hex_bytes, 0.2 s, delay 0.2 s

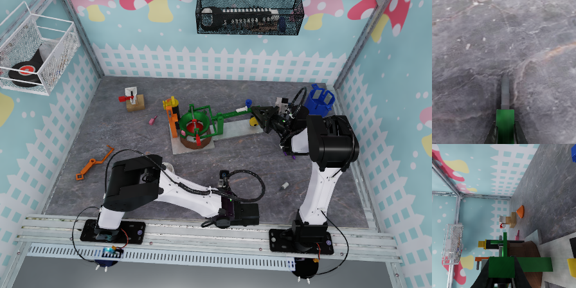R 154 722 639, -77 7 64, 12 99 2, 16. L 29 830 325, 2 79 61, 100 2 -5, 14. Camera 845, 1 83 56, 100 -1 0

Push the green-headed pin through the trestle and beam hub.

800800800800800800FFFA2C87C83486C85D76DFFF
